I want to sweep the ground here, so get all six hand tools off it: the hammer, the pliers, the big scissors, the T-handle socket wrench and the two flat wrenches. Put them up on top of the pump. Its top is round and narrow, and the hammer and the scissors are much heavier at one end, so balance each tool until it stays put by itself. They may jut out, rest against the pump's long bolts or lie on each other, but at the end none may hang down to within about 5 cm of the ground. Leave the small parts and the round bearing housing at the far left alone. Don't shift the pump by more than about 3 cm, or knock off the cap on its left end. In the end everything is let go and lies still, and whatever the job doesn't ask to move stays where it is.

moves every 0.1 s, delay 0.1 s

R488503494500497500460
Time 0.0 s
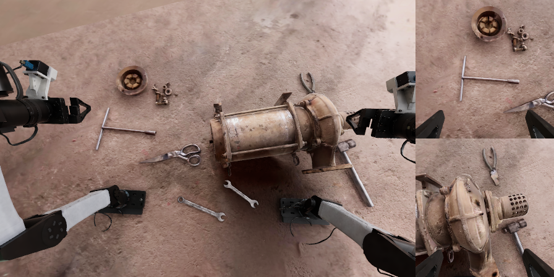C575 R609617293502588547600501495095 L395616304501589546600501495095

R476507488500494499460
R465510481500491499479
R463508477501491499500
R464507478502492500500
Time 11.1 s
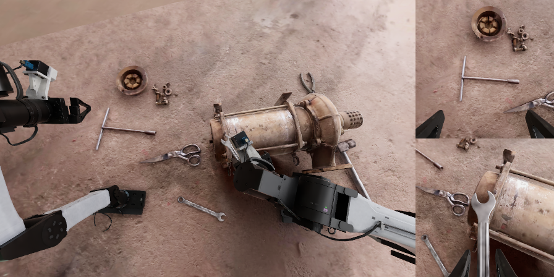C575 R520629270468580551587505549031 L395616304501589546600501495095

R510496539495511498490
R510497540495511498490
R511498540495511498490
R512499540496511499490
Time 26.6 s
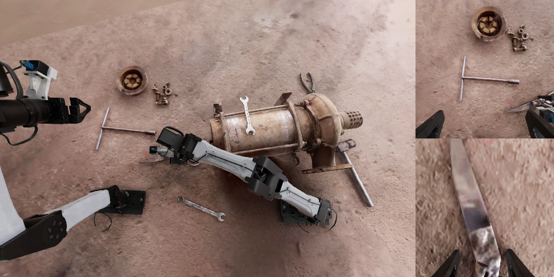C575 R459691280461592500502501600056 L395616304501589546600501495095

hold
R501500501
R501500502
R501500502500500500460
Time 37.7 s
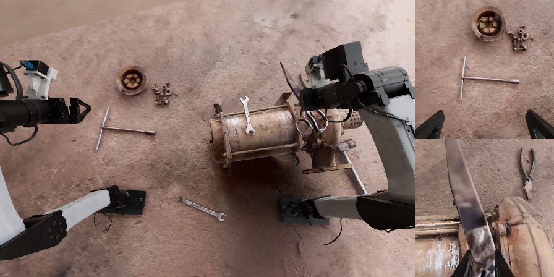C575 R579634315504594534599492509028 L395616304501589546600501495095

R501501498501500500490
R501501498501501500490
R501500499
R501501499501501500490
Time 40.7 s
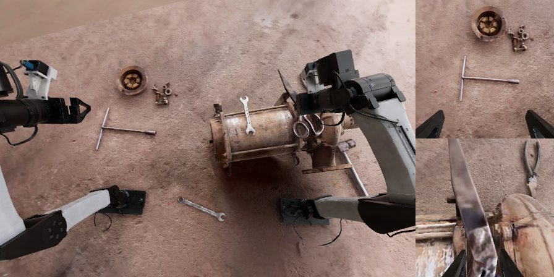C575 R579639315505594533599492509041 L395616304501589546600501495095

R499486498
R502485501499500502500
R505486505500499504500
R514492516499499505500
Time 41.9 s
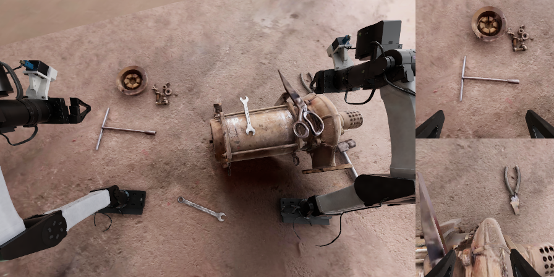C575 R593632330499592540600498506065 L395616304501589546600501495095

R516528532502497504500
R513525526500498503500
R513528526500498503500
R512530527500497504500
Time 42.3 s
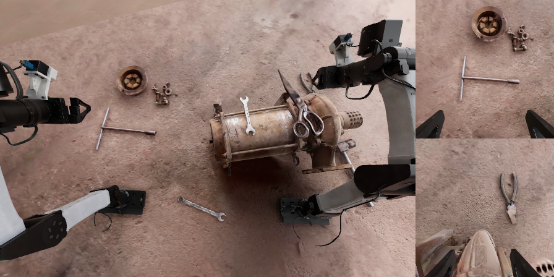C575 R599637337498591542600499507065 L395616304501589546600501495095

R516532532501498504500
R514527525501498503500
R514526526502498503500
R513525528503498503500
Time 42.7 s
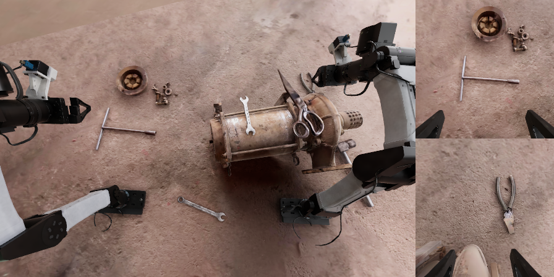C575 R604645344496591542600501507065 L395616304501589546600501495095

R517531532503498504500
R513527525501498504500
R514530522501498504500
R514529522502497504500
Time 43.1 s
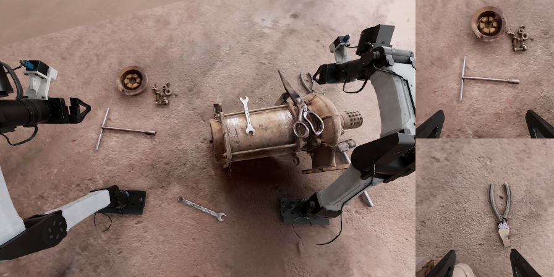C575 R610653351494590543600503507065 L395616304501589546600501495095

R517534526503497504500
R513530521502498503500
R513535515501497503500
R512536512502496504500
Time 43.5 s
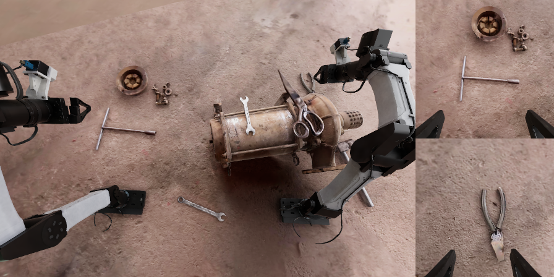C575 R616659356493589545600504508065 L395616304501589546600501495095

R513542510502496504500
R511543506499497504500
R505544501498497504500
R499538499499496503500
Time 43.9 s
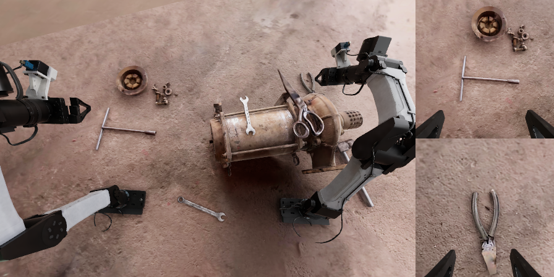C575 R621667358492588547599505509065 L395616304501589546600501495095

R497535496499496503500
R498530496500497503500
R500524498501497503500
R500520498501498503500
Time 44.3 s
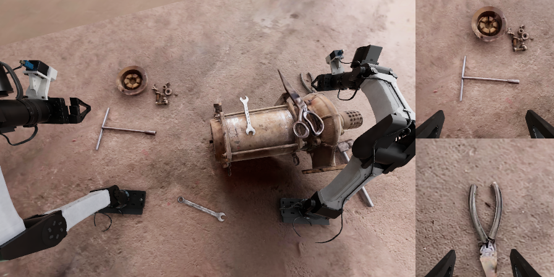C575 R621675357490588546599505511065 L395616304501589546600501495095

R499517498501498502500
R498517497500498503500
R497517496500498503500
R498516496500498503500
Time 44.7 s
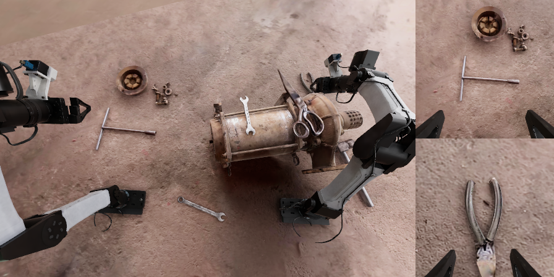C575 R622678357489588547599505513065 L395616304501589546600501495095

R497514496500498503500
R497510497499498503500
R496508498
R496507498
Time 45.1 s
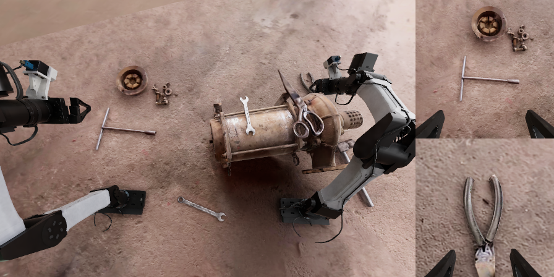C575 R622680356489587547599505513065 L395616304501589546600501495095

R496507498
R497507498
R496507498
R496507498
R497507498
R497508498
R497507498
R496507498
R496507498
R497507498
R497507498
R497507498
R497507498
R497507498
R497507498
R497508498
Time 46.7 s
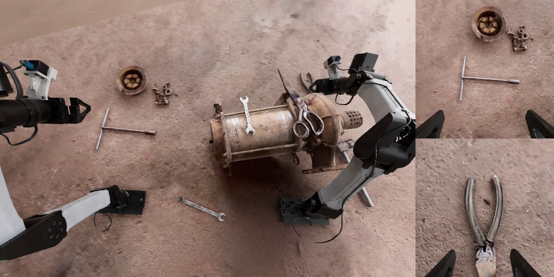C575 R622680356488587548599506514065 L395616304501589546600501495095

R498508498
R498508498
R499508498
R499508498
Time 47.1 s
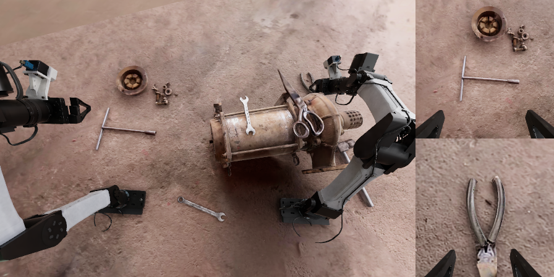C575 R622680356487587548599507514065 L395616304501589546600501495095

R499508498
R500511498
R500514498
R500514499
R500514499
R501515499
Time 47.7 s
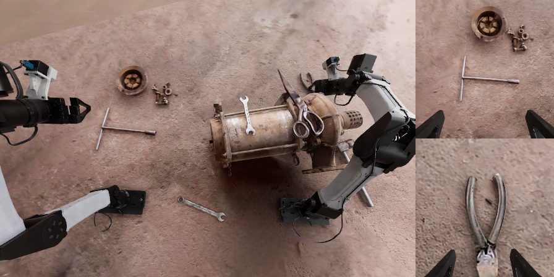C575 R622682356486587547599508514065 L395616304501589546600501495095

R500515499
R501515499
R501515499
R501514500500499500500
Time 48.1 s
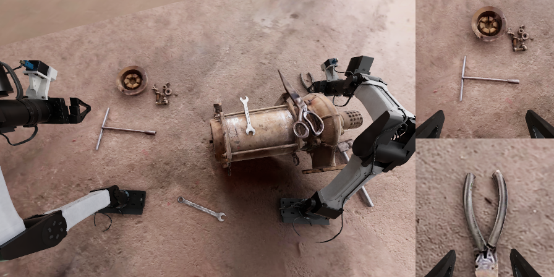C575 R622685356486587547599508514065 L395616304501589546600501495095

R501515499
R500515499
R500513498
R500513499
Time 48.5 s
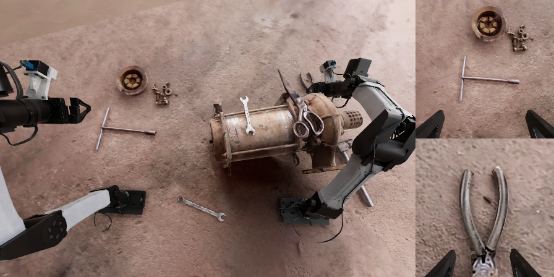C575 R622687356486587547599508515065 L395616304501589546600501495095

R500514498
R500513498
R500514497
R500514496
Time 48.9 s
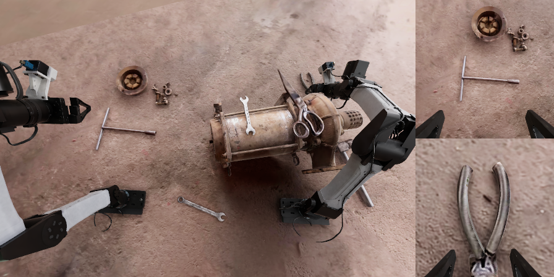C575 R622689356486587547599508515065 L395616304501589546600501495095

R500513496
R501514496
R501514496
R501516494
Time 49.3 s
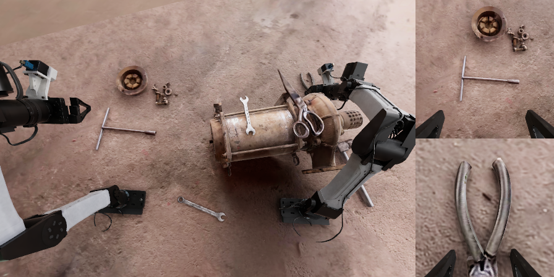C575 R622691356486587548599507516065 L395616304501589546600501495095

R500500500500500500500
R500500500500500500500
hold
hold
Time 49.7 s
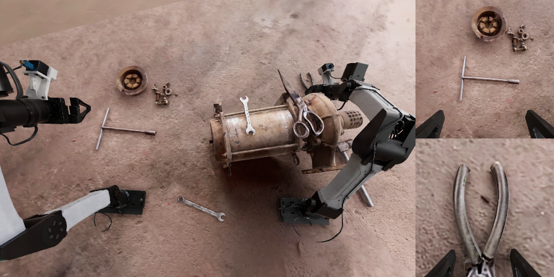C575 R623691357486586550598507516065 L395616304501589546600501495095

R500499499499500500493
R500498499499500500493
R500498499499500500460
R500498500500500500460
R500497500500500500460
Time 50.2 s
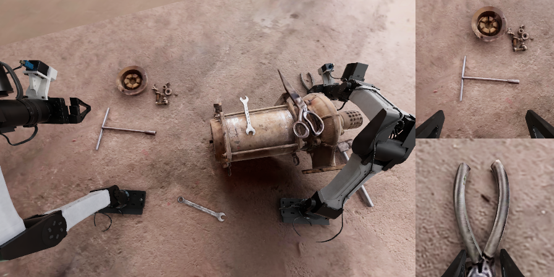C575 R622691357485586549598508516037 L395616304501589546600501495095

R502498501500501499468
R502498501500501499468
R502498501500501499468
R502489502501501499490
R502481504
R502468505503500499490
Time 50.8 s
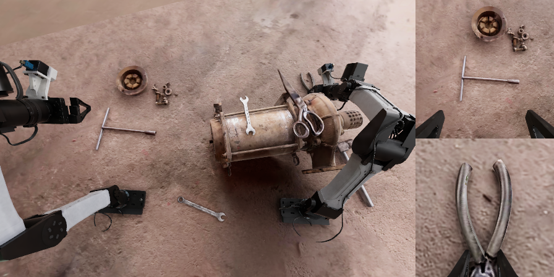C575 R622691356485586549598508516033 L395616304501589546600501495095

R503455507504500498490
R503439513506502500490
R503424520508503501490
R503432520509503500490
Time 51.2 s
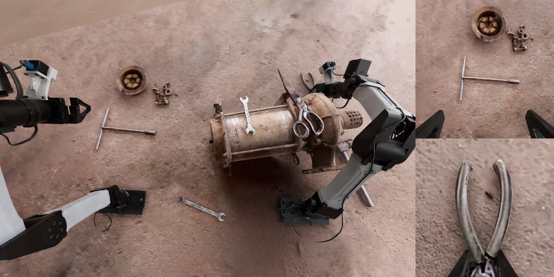C575 R622686356484588545598510516033 L395616304501589546600501495095

R494427520509504500490
R484424516506505501490
R473415515506506500490
R476431514507505499490
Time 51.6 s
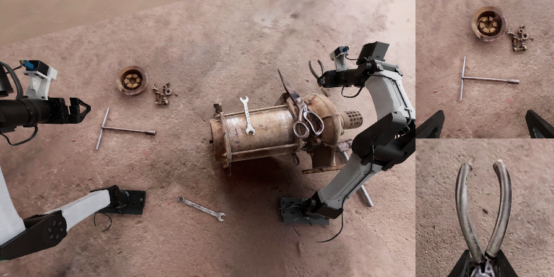C575 R623669361486586549599510511033 L395616304501589546600501495095

R468441508504505499490
R464446498501506499490
R461434498503508498490
R454433494505508498490
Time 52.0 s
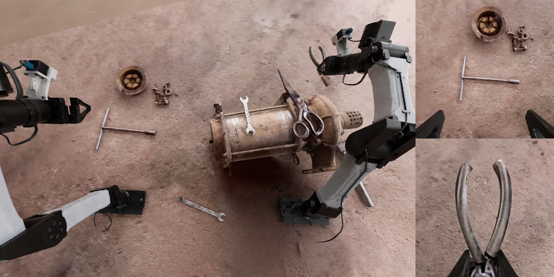C575 R611651364489585551599508508033 L395616304501589546600501495095

R450438486504508498490
R456447478503507499490
R464444475505507499490
R471438476508507499490
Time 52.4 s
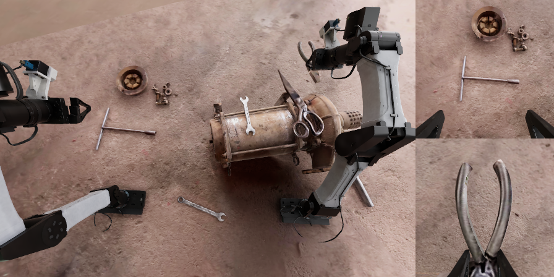C575 R596645360490588546600508506033 L395616304501589546600501495095

R473439475509507499490
R473444474509506499490
R470450473508506499490
R467456471507505500490
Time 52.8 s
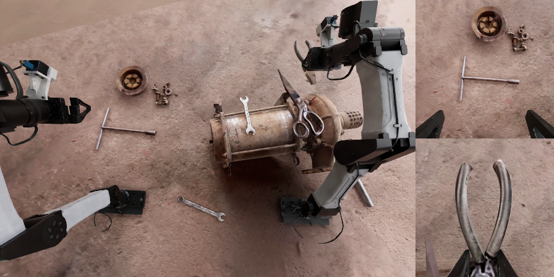C575 R586635353493588546600507502033 L395616304501589546600501495095

R467461470506504500490
R469465470506505500490
R471467471506505500490
R470467471507506500490
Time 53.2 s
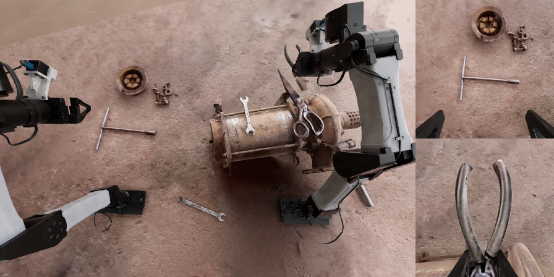C575 R574631343492589544600507502033 L395616304501589546600501495095

R470468472508505500490
R470470471508506500490
R470471471508506500490
R471472472509506500490
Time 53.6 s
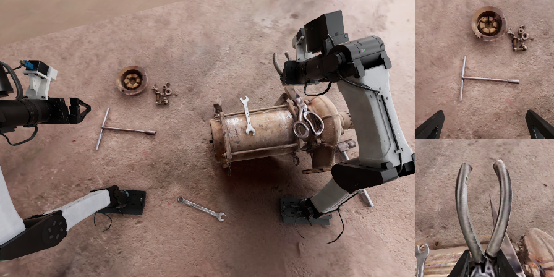C575 R562628334493590543600506502033 L395616304501589546600501495095

R472474473509506501490
R473475473509507501490
R474475473509507502490
R474476473509507502490
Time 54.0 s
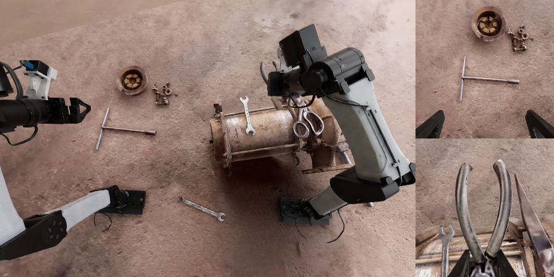C575 R550627324494590542600506502033 L395616304501589546600501495095

R475477472509507502490
R475478472509507502490
R476479471509507502490
R478481470509507502490
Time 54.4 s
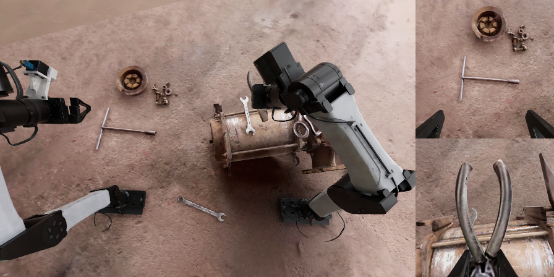C575 R538627314494590542600506501033 L395616304501589546600501495095

R479481470509507503490
R481484471509507503490
R481486472509507503490
R483488475509507502490
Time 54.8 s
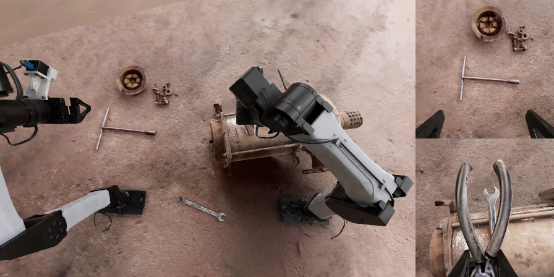C575 R527629303494591542600506501033 L395616304501589546600501495095

R490486484510507503490
R495489489510507502490
R498492493510507502490
R498490495510507502490
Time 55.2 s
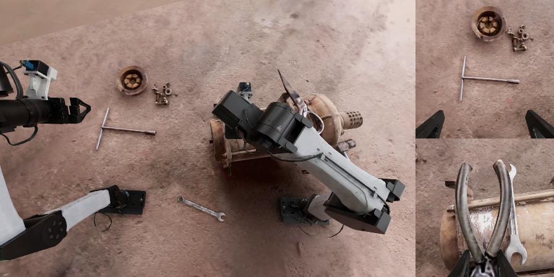C575 R521632295496591541600504500033 L395616304501589546600501495095

R497486497511505503490
R496483498511504504490
R498485500511504503490
R500484501510504503490
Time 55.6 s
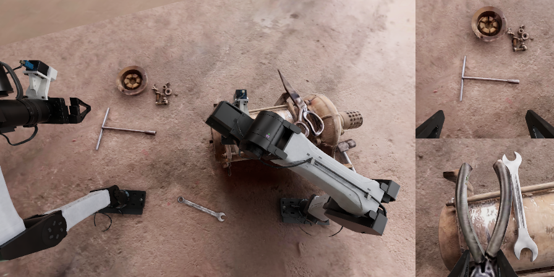C575 R519635292498591541600503498033 L395616304501589546600501495095

R500484501510504503490
R500484501510504503490
R500485501510504503490
R501484502510503503490
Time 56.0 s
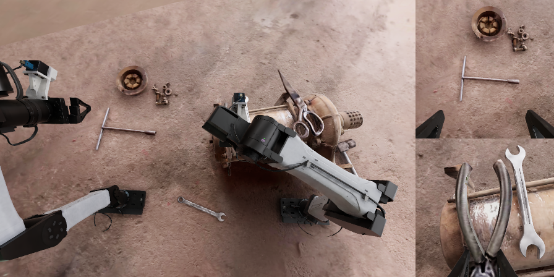C575 R517636291498591542600504497033 L395616304501589546600501495095

R502482504510503503490
R504480505510503503490
R504479506510503503490
R504480505510503502490
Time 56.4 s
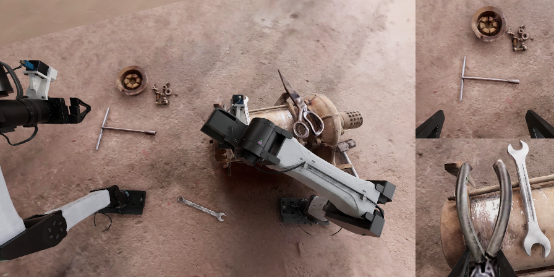C575 R517637290498591542600504496033 L395616304501589546600501495095

R504480505510502502490
R504479505510502502490
R504480505510502502490
R504480505510502502490
R504480505510502503490
R504480505509502503490
R505480505509502502490
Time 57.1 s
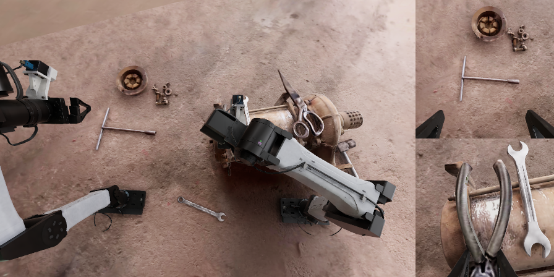C575 R517637290498591542600504496033 L395616304501589546600501495095

R505479505509502503490
R505479505510502503490
R505479505510502503490
R505479505509502503490
R505477505510502503490
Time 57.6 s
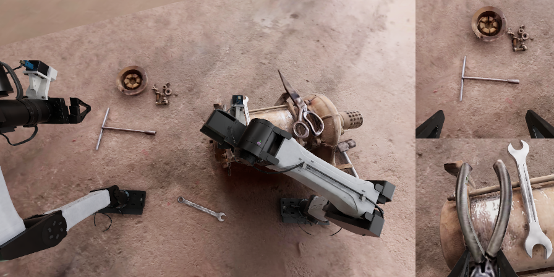C575 R517638290498591542600504496033 L395616304501589546600501495095

R505477505510502503490
R505477505510502503490
R505477505510502503490
R505477505510502503490
R504480505509502502490
R503486504506502501490
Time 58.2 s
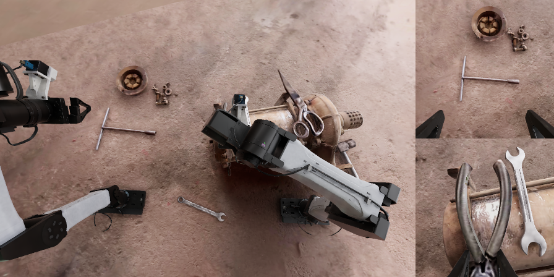C575 R517634290497589546600506496033 L395616304501589546600501495095

R501495504503502500490
R500499503
R499499503
R499499503
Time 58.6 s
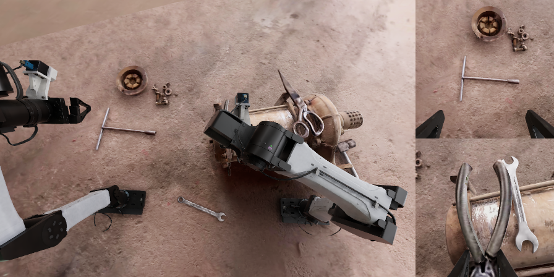C575 R518632291496587549600507495033 L395616304501589546600501495095

R500502503499501499490
R500505502497500499490
R500508502494500498490
R499511501492500498490
R498511501493500498490
R499515501492500497490
R499518501490499497490
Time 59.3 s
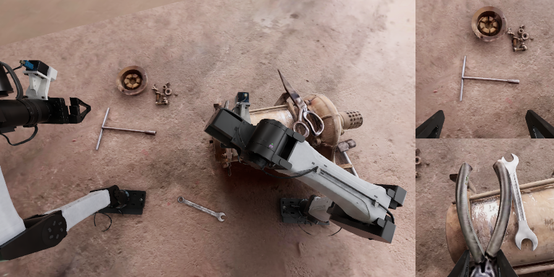C575 R518632290496589546600507495033 L395616304501589546600501495095

R499518500491499497490
R499518500492499497490
R498515500494499497490
R499517499494499496490
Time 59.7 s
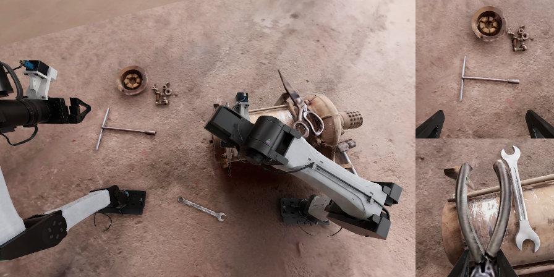C575 R518634290497591542600506494033 L395616304501589546600501495095

R499520499494499496490
R500520499494499496490
R500522499494499496490
R499522499494499496490
